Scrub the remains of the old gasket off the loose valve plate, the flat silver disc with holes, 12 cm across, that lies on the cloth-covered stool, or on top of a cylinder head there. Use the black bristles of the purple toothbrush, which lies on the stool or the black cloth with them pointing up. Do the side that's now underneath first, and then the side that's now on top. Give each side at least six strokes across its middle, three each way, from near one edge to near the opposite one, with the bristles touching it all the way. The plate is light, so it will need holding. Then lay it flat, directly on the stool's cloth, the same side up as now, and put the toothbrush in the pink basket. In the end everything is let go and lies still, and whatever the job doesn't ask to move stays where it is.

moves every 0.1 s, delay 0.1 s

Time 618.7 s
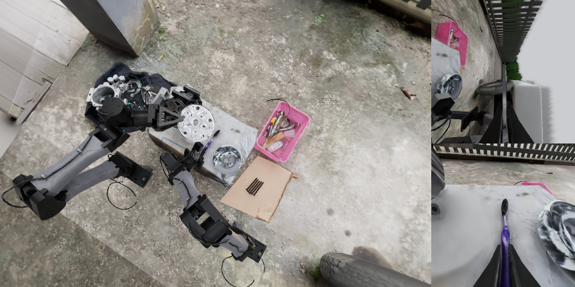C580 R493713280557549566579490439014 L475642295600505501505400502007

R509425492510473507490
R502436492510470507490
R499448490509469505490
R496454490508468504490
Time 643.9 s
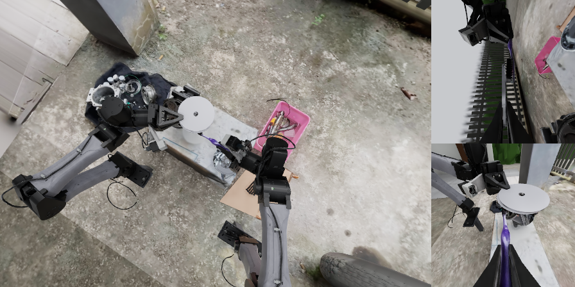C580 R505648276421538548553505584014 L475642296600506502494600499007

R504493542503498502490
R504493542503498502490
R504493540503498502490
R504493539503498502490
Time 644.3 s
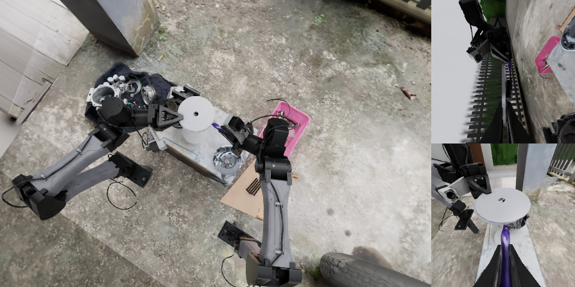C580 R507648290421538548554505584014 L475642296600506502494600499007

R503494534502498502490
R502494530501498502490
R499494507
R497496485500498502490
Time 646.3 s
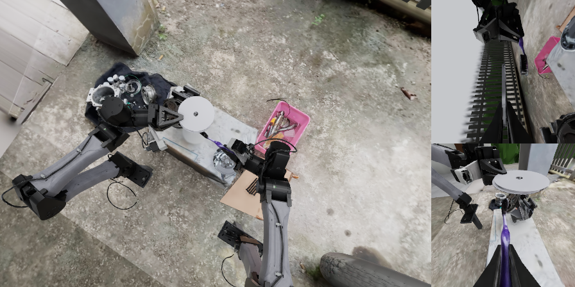C580 R511656273421538549555505584014 L475642296600506502494600499007

R508494481502496502490
R507493482502497502490
R507491484502497502490
R507490484502498502490
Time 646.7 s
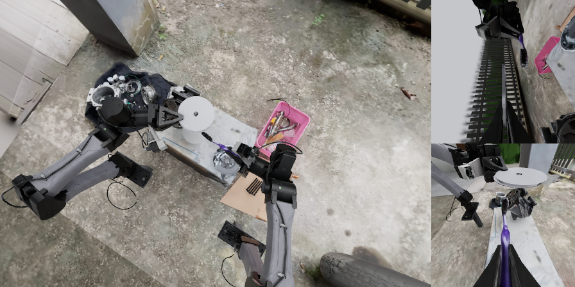C580 R514657271421538548553505584014 L475642296600506502494600499007

R507489485503498502490
R505488487503498502490
R502488489503498502490
R500487490503498502490
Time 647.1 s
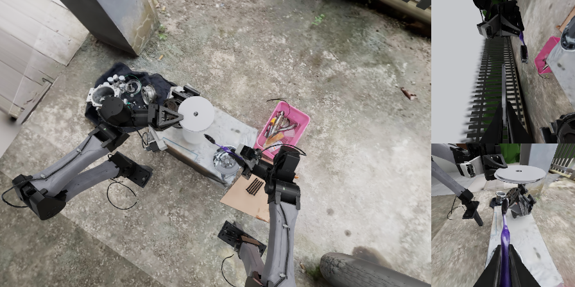C580 R516658269421538547553505585014 L475642296600506502494600499007

R500487491503498502490
R500487491503498502490
R500487492503499502490
R500489493503499502490
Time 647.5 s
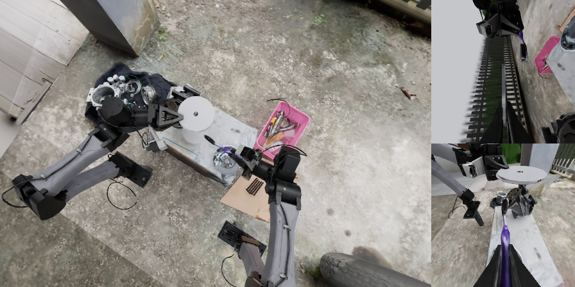C580 R516657268420537547552505585014 L475642296600506502494600499007

R499492495
R499497497
hold
R501502500
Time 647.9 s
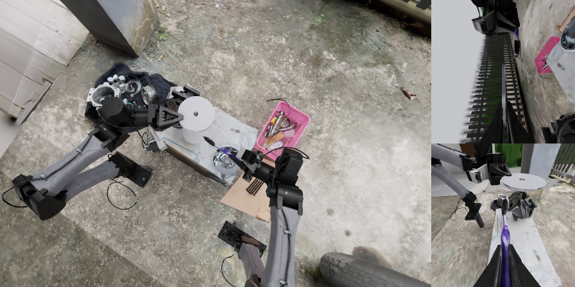C580 R516654267419535547552503586014 L475642296600506502494600499007

R501502500
R501502500
R500502500
R500502500
R500502500
hold
R500502500
hold
R514503494498506499490 L500500500483500500495
R528504489496511499490 L500500500466499500495
R536505484495514498490 L500500499456498499495
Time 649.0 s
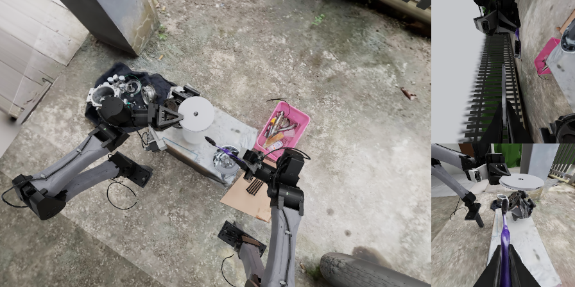C580 R518654266420535550554503584014 L475642296600506502494599492007

R538510484493515498490 L500500499449498499495
R538517486492516498490 L500500499445498499495
R538521489491516498490 L500500500445498499495
R539525494491516498490 L500501499443498499495
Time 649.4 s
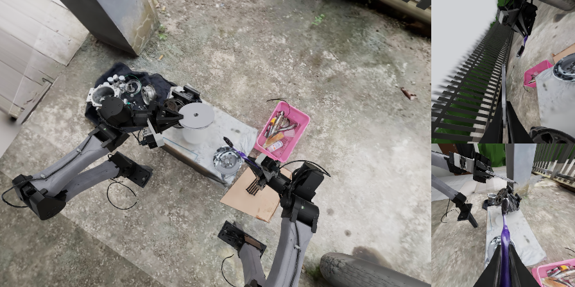C580 R533655262431537563569506572014 L475642296600506502496581442007

R539525499491516497490 L500501499442498499495
R538526501491516497490 L500501500443498500495
R539529507491517497490 L500502500443498500495
R542531512492518498490 L500502500442497500495
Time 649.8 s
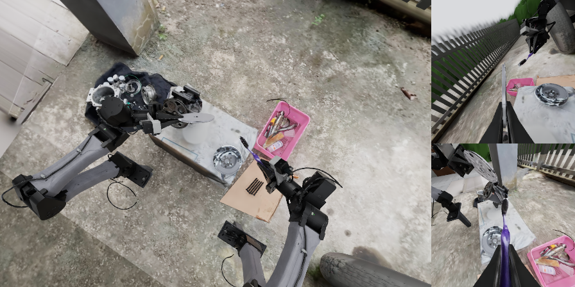C580 R543658261441541569578508562014 L475642296600505501499546411007

R542533516492518498490 L500502501443497500495
R543536521492519498490 L500502501442497500495
R543537523492520498490 L500502501441497500495
R542535524492520497490 L500502501443497500495
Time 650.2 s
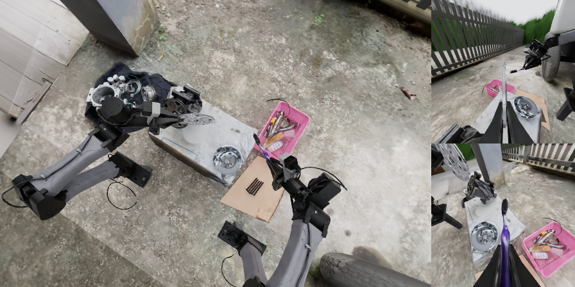C580 R553665264452546575587511548014 L475642295600505501501494400007

R543536526493521497490 L500502501442497500495
R543536527493522497490 L500502501441497500495
R542536527494521497490 L500502501443497500495
R540537529494522497490 L503505491456494502495
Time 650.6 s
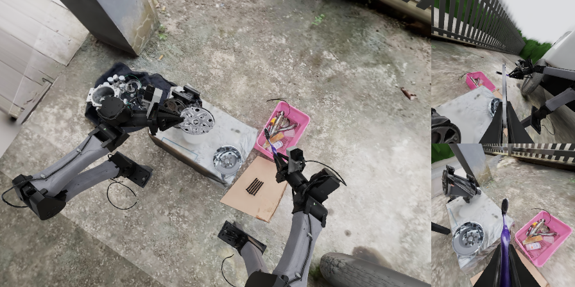C580 R565675270467553578594513530014 L475641295600505501504436423007

R539536530494522496490 L505508481469491505495
R537536530495522496490 L505511475479489507495
R535536531495521496490 L503516478484486509495
R535535532495522495490 L502523487485483511495
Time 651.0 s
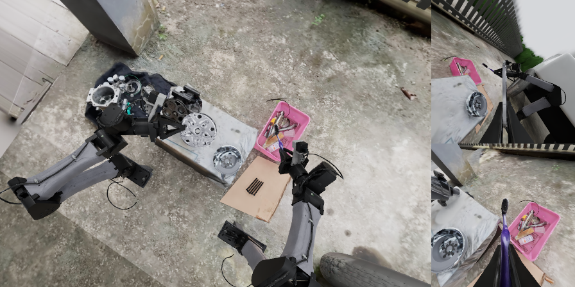C580 R574685277482559579598514512014 L477640285600507501506420441007

R534533532496522495490 L502527492486482512495
R535530534497522494490 L501528495487481512495
R537526537498523493490 L499527496489480511495
R538522538499523492490 L498525497490480510495
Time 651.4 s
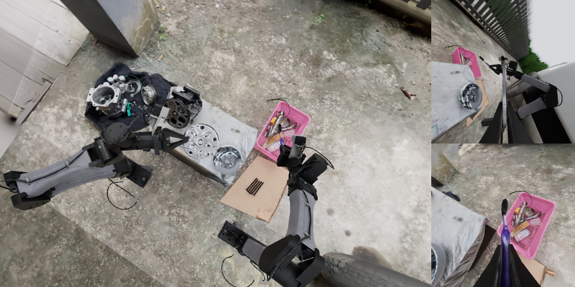C580 R580698283495566575599514495014 L480645277598516509519414453007

R537523538499523492490 L496525499491479510495
R536525537499523492490 L495526502491478510495
R534526535499523492490 L493526503491478509495
R533528533499524493490 L491527507492477508495
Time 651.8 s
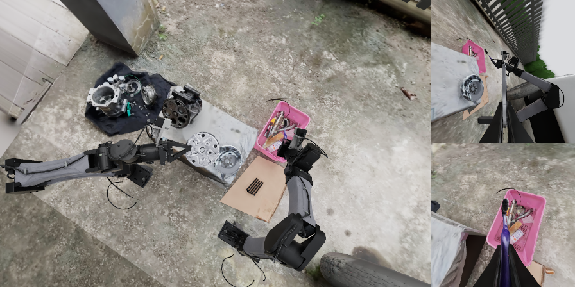C580 R586708292509571570597510478014 L480650271595526518531412464007

R532529533499524493490 L490530510492476508495
R531528532499523493490 L489532512492476508495
R529530530499522492490 L488536515493476507495
R527533528500521493490 L487538517493476507495
